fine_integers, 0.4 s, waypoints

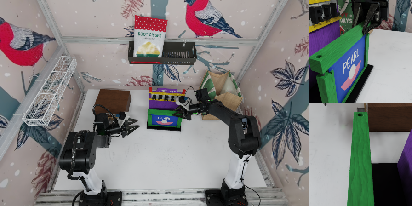R 415 -76 156, 8 90 -42, 100 -10 -2, 22. L 344 144 157, 30 -95 -10, -95 -31 3, 35. Camera -128 72 919, 63 -3 -78, -2 -100 2
41498,-7582,15558,-16143,-14474,-10069,2191,34390,14424,15653,15245,-10803,13545,3467

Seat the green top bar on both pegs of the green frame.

41402,-7418,16035,-16101,-14561,-10134,0,34390,14424,15654,15248,-10800,13543,3498
